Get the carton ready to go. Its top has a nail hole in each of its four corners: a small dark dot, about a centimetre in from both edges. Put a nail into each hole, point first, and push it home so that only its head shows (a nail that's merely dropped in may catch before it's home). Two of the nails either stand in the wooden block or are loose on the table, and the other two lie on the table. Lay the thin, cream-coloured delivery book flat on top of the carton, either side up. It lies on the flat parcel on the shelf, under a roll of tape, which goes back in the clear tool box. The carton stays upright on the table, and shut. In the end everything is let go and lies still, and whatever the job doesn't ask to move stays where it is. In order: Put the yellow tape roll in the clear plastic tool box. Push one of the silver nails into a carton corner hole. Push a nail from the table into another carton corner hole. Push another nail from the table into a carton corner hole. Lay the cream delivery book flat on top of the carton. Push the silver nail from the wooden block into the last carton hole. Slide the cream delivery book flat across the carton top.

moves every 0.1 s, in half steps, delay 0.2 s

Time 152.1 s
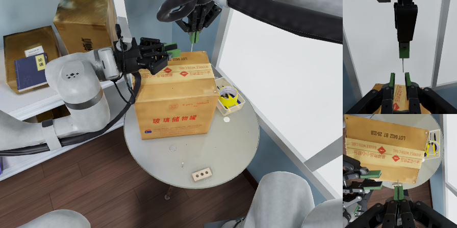C557 R518598376500600501595499532004e573541270 L503606374595498531531501405024e372606266

R429530540499508502496 L420502450
R433528538500508500496 L442502458495498503500e487472417
R429530546501510498496 L440502459495498503500e493470417
R426530550501510498496 L440504459493500505500
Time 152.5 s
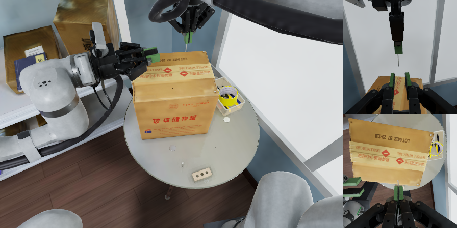C557 R512601379500600500595500530004e566540272 L490606370595498531531502405024e368606252

R422530555500512500496 L432506457493500505500
R437524549501508498496 L444508465493498505500
R437526552501508498496 L441510462493498505500
R432526555503508500496 L440512459491500505500
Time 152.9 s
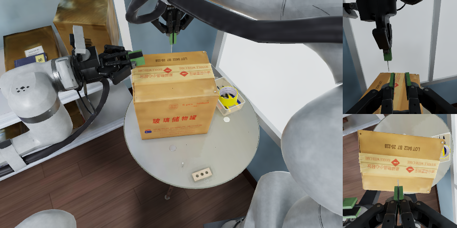C557 R501606384500600499597500525004e552541276 L479605366595497531531502405024e367605241

R426530559503510500496 L433512459491500505500
R444524553503508500496 L445514466491498505500
R442528556503508500496 L441516468491498505500
R436528556503508500496 L440518466491500505500
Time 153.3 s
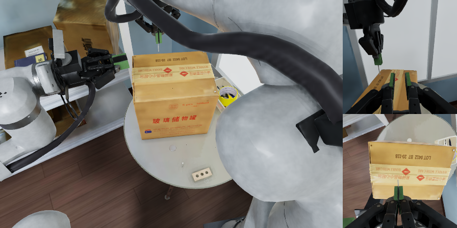C557 R491610389500600499598500522004e539545280 L469604361595496531531503405024e367605231

R433528557502510501496 L437520464491500505500
R442526549500508500496 L442520470491500505500
R454530540498508499496 L446518474491500505500e516470451
R465530531498508499496 L452516479489500504500e516468461
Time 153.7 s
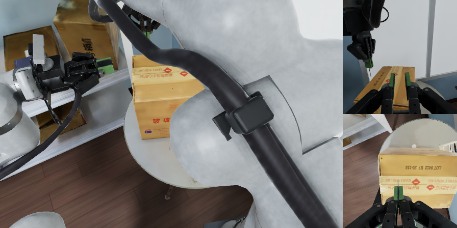C557 R481614396500600501598500519005e528550284 L460605357595496531531504405024e368605222

R471526526499508502496 L460516483488500506500
R476522519497508503496 L466516488488500506500
R480516515497508503496 L473516489489500504500
R483514515497508503496 L478516490489500504500
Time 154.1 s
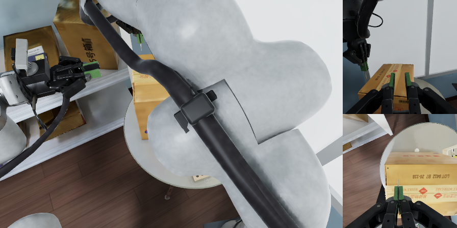C557 R476619399502600501598498518005e522555288 L453605354595497531531504405024e369604216

R484512510497508503496 L479514491489500504500
R484510510497508503496 L481514492489500504500
R485510509497508503496 L481514492489500504500
R485510509499508504496 L481514492489500504500
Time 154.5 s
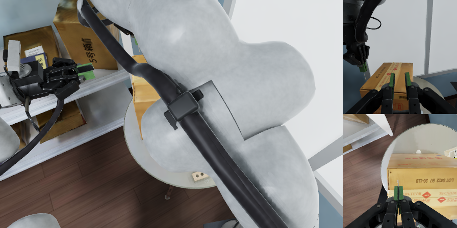C557 R474621401502600501598498517005e520557290 L449605353595497531531503405024e370603214

R489506507499508504496 L488514493489498504500
R493504505499508504496 L492514494489498504500
R493500505499508504496 L497512495489500504500
R495498503498508506496 L499512494489500504500
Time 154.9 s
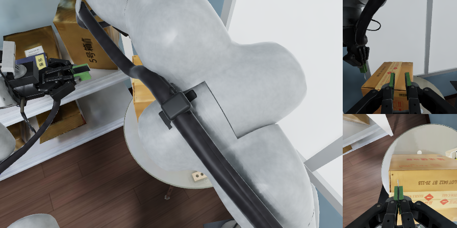C557 R473623402503600501598497517005e519558291 L447605352595497532532504405024e370603213

R495498503498508506496 L501512496489500504500
R495498503498508506496 L500512497489500504500
R497498503499506504496 L500512497492500504500
L500508497495500503500
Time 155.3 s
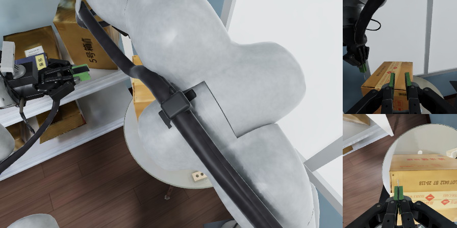C557 R473623402501600501599499515005e519559291 L447606352595498531531502405024e371603213

L500504497
hold
hold
L503494500
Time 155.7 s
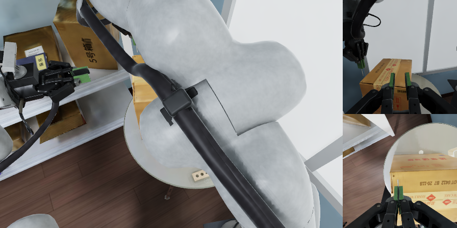C557 R472623402500600500599500514005e519559292 L447608352595500531531500405024e371601213

L503494500
L503494500
L503496500
L503496500
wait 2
R496506499
R491512498501500498496
R490514497
R488518498504500498496
R489522501
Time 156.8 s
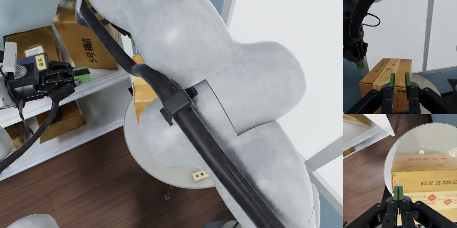C557 R472623402500600500599500514005e519559292 L447608352595501531531500405024e371600213

R487524503505502497496
R493526502
R496526505
R501522506
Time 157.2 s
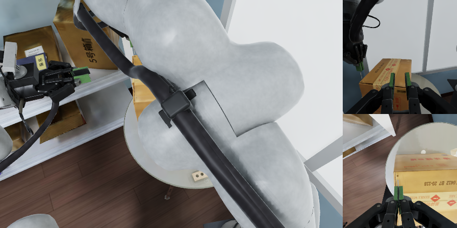C557 R470625401500600501599500514005e518559291 L447607352595500531531500405024e371600213

R503516505
R503512505
R502510504
R502510504
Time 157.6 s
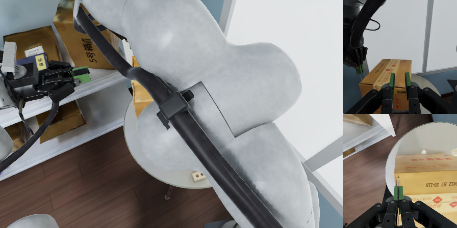C557 R469626401500600501599500513005e518559291 L447607352595500531531500405024e371601213

R502510504
R502508504
R503506503
R506502502
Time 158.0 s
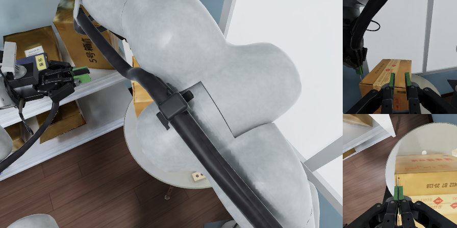C557 R469627402500600502599500513005e518559291 L447607352595500531531500405024e371601213

R506500502
R506498502
R503498503
hold
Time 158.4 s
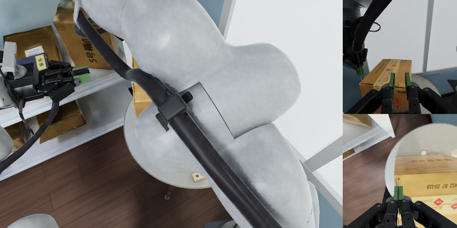C557 R469628402501600502599498513005e517559291 L447607352595500531531500405024e371601213

hold
hold
hold
R500502500
R500504500
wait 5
R499502502
R499504502
R500506500
R498506499
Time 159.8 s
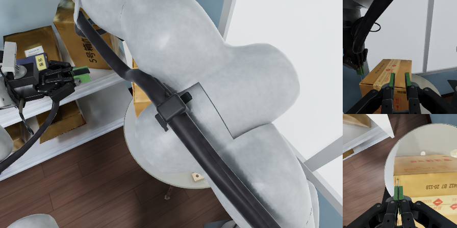C557 R470628402502600503599498513005e517559291 L447607352595500531531500405024e371601213

R498506499
R498506499
R498508499
R498510499
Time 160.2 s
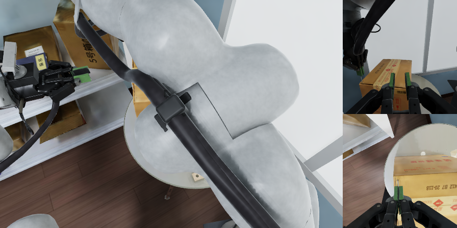C557 R470629402502600503599498513005e517559291 L447607352595500531531500405024e371601213

R498508499
R498504499
hold
hold
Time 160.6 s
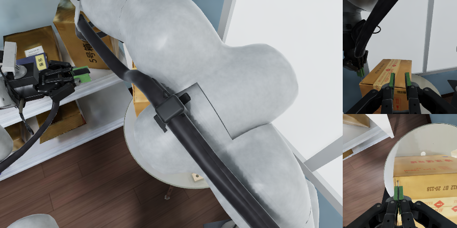C557 R470630402502600503599498513004e517559291 L447607352595500531531500405024e371601213

hold
R498510499
R498520499497500503496
R498528499
R498534499
R497526497
R496524499495498503496
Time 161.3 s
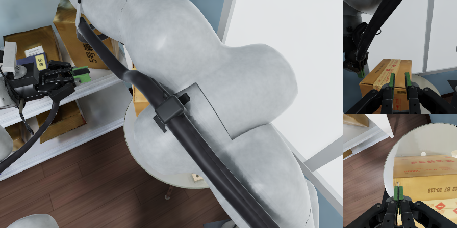C557 R470633402502600503599498513004e517560291 L447607352595500531531500405024e371601213

R496522499495498503496
R496522499496498505496
R496522499495498506496
R496522499495498506496
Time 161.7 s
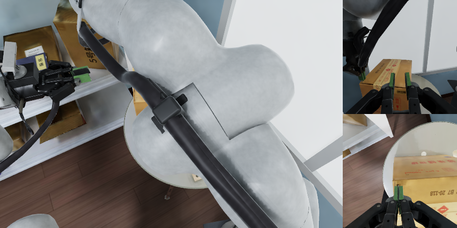C557 R470636402503600502599497512004e516560291 L447607352595500531531500405024e371601213

R496520499495498506496
R494518501496498505496
R494514501496498505496
R494512501496496505496
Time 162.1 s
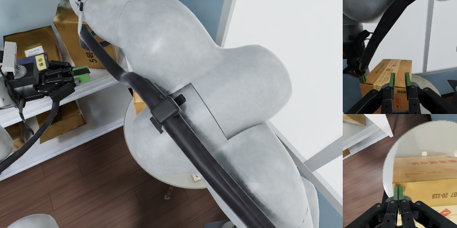C557 R470638402503600502599497512004e516561291 L447607352595500531531500405024e371601213

R494510501496496505496
R494508501498496506496
R494506501498498506496
R494506501498498506496
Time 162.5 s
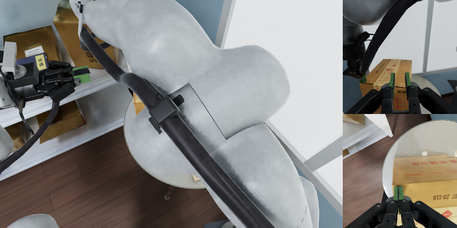C557 R470639402503600502599497512004e516561291 L447607352595500531531500405024e371601213

R496506499495498506496
R496506499495498506496
R496506499496496505496
R496506499
R497506497
R497506497
R497506497
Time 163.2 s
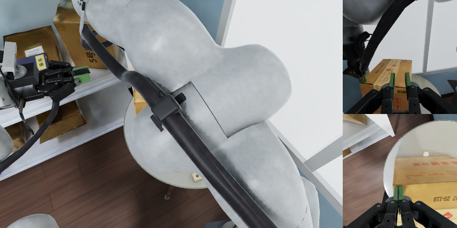C557 R470639402501600501599499513004e516561292 L447607352595500531531500405024e371601213

R497506497
R497506497
R497506497499500502514 L482514503492490488516
R497506497499500502510 L465526508483482476516
R498476490500500500511 L455534507480476468513
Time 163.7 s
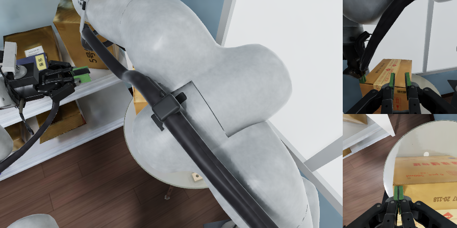C557 R470639402501600501599499513006e516561292 L447607352595499532532499405027e371601212

R498448483 L456534500479476465500
R501432480 L464522494484480469500
R515434453 L471512492488482470500e508538458
R528446427 L474508494488482470500e509536461
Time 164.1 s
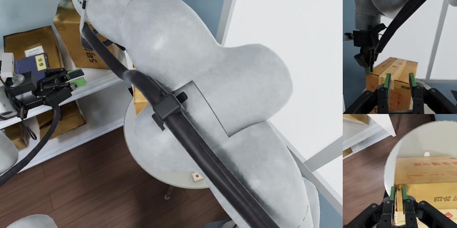C557 R469637402499600501599501514017e517559291 L439615355589492544542483411040e372603209

R541462405 L473508496488480470500
R539474411497504497500 L481504495492484478500
R540484406 L479504494493484477500
R544488404 L475504495495484475500
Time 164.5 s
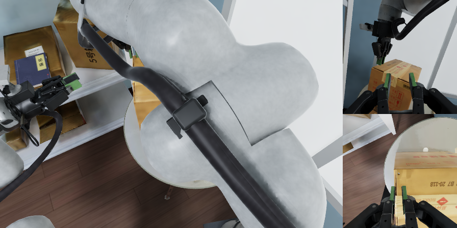C557 R471631393500600500599500516017e522554285 L435619356583485553547470417040e373606205

R549490398 L471508497491482472500e508534471
R541490412 L478502495496486476500e509526474
R539490408 L478502495495484475500
R542492408 L477506497493484477500
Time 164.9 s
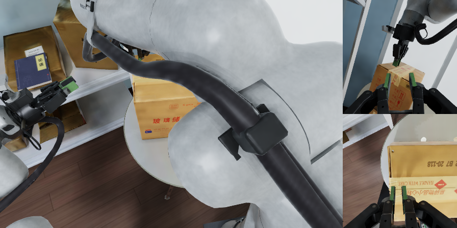C557 R475631382502600500599498515017e532547279 L430622357577480561550459424040e373608203

R545494400 L471510497490482474500
R538494415502504504500 L478502495495484478500e509526474
R536494411501504506500 L477502494496484476500e509528474
R539494408502504504500 L475504495493484477500
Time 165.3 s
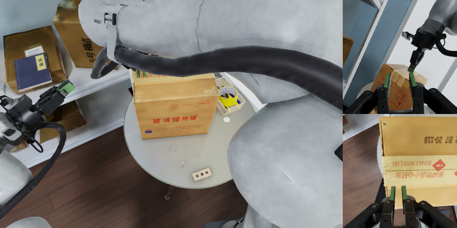C557 R480631370502600500599498515017e546542274 L426626358569477568551449431040e374609201

R541494402502504504500 L471510497492482475500
R534494420502504504500 L477504497494484479500
R537496419501504506500e612502473 L477502497495484478500e508530478
R543498419502506504500e609508470 L476502498495482475500e508530478
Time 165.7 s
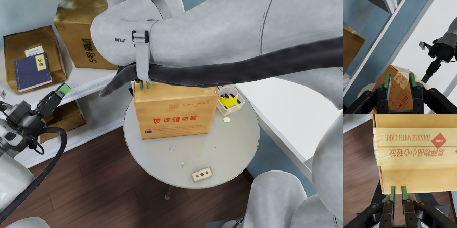C557 R483631357502600499599498515017e561540271 L422629359561476575551439439040e375610199

R549502414503506503500 L472506500493480474500
R544502430503506503500 L478504498496484479500
R547508427503506503500 L477504497496484479500e508528481
R552514426503506503500 L474504497496482476500e508528481
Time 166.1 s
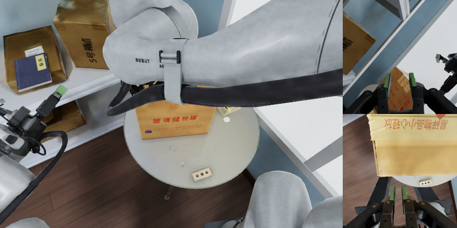C557 R487631346501600499599499516017e574541268 L418633360552475582549430448040e375612198

R556522419503506500500 L468508498493480474500
R549518434503506500500 L474504497494484479500
R551530441503506503500 L473504499494484479500e507520485
R555540445503506503500 L470504499495482478500e506518487
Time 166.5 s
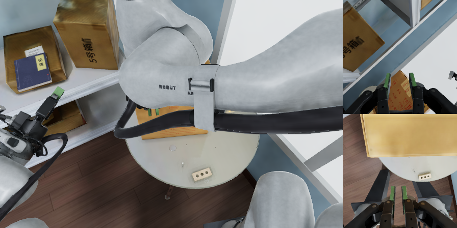C557 R492633334501600499599499515017e584543264 L414636361543476587545422457040e376613197

R559554443503506503500e573528461 L466510501492480475500
R549544455503506503500e559524465 L470508502495484481500
R546554465504506501500 L466510503495484481500e503504497
R546564475504504501500 L461510507494482479500e500500500
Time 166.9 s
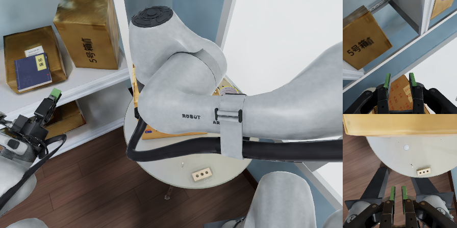C557 R498640326501600498599499515017e592545260 L410639361533478592539415465040e376613197

R549578478504504501500 L457516509491480477500
R541564484503506503500 L465512508494484482500
R540568492503506503500 L466514511494484482500e497484510
R541572497503506503500 L464518512491484480500e494480513
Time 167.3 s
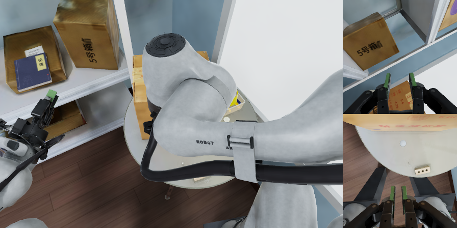C557 R503650322501600499599499515017e595546256 L405642362522480595532409474040e376613197

R543582501 L462520515489482478500
R536568501 L469512513493486484500
R534572502 L467512515494484485500
R535578505 L465514515494482482500
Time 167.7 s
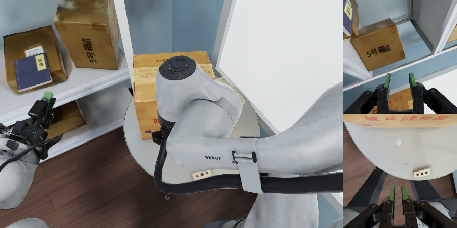C557 R508661321500600500599500515017e595547256 L401646363513486598523404483040e375611198

R538590507 L461516517491480480500e492474522
R535576508 L467512515493484484500e494476521
R529580508 L468512518493484484500
R524586509 L465514518491482482500
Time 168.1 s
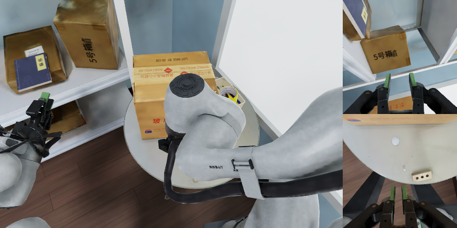C557 R512672320499600500599501514017e592545257 L396650364504491600514401491040e375609200

R522596510 L464518519491480480500
R521582509 L469514516493484484500
R518554510 L459524526494478488500
R513528513 L443534536496472492500
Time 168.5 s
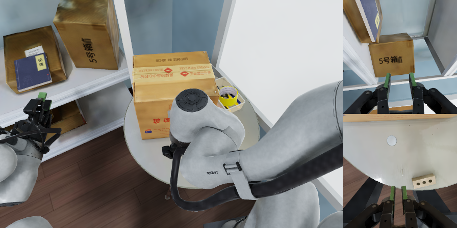C557 R514683320498600500599502512017e584542262 L392653366496498600504400498040e374606204

R507512513 L437540539498470493500
R504502514 L437544549500470497500
R504500514 L435544555501470498500
R504498514 L434542559502468501500
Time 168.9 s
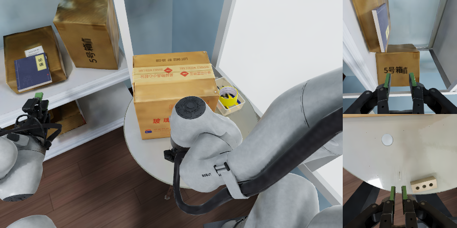C557 R515687320500600500599500513017e577541265 L384659370483501598499400501040e371605210

R504500511 L446532551503474503500e480520566
R503500505 L452528546504476501500e484520561
L457524540504480501500
L459520534503482500500
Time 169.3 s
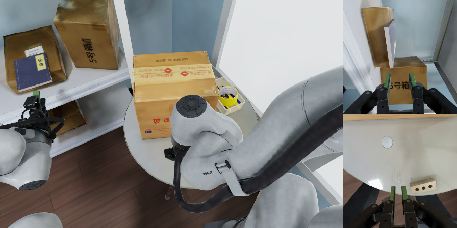C557 R515687321500600501599500513017e578541265 L376666378470501595500400501040e368606220

L465516531503484500500
L469512526503486500500
L475510521506486499500e494518529
L478508518506488499500e494518526
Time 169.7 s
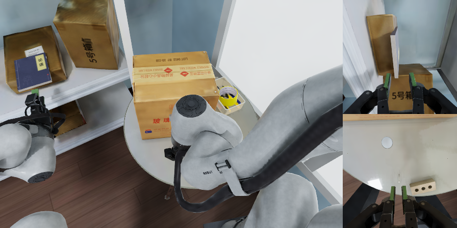C557 R515687321500600501599500513017e578541266 L372669382464502593500400502040e367607226

Re511504506 L480508518506488499500
Re511504506 L483506517504490498500
L480504518504490498500
R498496499 L483502515504490498500
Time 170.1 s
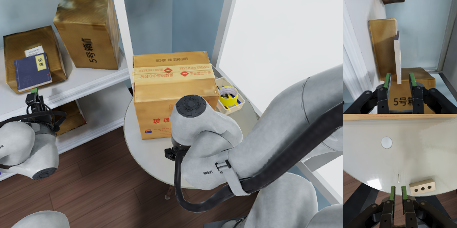C557 R515687321501600501599499514017e578541266 L370671384460502592501400502040e367607230

R497496497 L487500510504492498500
R498496499 L492500506506494499500
R498496499 L493498505506494499500
L495498503506494499500e497516503
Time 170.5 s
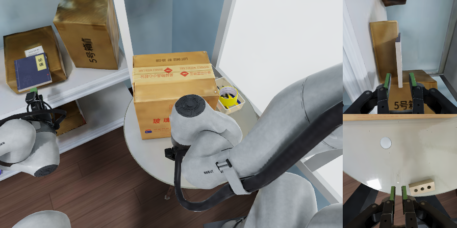C557 R515687321501600501599499513017e578541267 L368672386459502591500400502040e366607231

L496496505506494499500e497516503
L499498504
hold
hold
